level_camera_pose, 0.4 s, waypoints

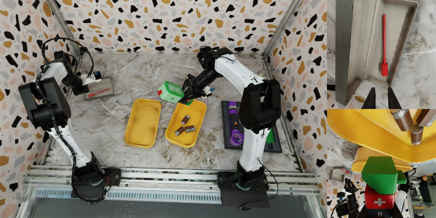R 71 681 453, -67 70 -24, 29 -4 -96, 27. L -410 765 561, 8 96 28, 43 22 -87, 18. Camera 842, -2 87 50, 100 2 0
R518670363433570476529496404027 L398691390508596528543522413018

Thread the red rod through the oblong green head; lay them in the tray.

R518670363433570475529494404013 L397696393508596528543522412017
